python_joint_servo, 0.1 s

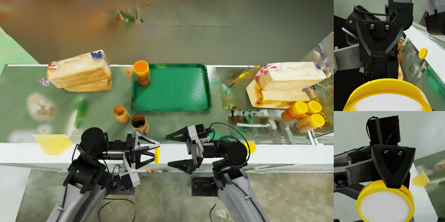R joints 17 35 16 36 -75 35, 112 -22 275, -5 100 8, 94 8 -34, 90. L joints -21 29 29 -12 69 80, 106 28 266, 1 -100 -9, -38 8 -92, 69. Camera 19 -2 813, 39 -1 -92, 2 -100 2
right.servo_j([0.292, 0.615, 0.282, 0.630, -1.314, 0.619])
right.gripper.move(0.090)
left.servo_j([-0.360, 0.507, 0.501, -0.209, 1.200, 1.394])
left.gripper.move(0.069)

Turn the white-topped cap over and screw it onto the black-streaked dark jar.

right.servo_j([0.302, 0.606, 0.263, 0.607, -1.303, 0.622])
right.gripper.move(0.091)
left.servo_j([-0.463, 0.547, 0.478, -0.064, 1.055, 1.323])
left.gripper.move(0.028)
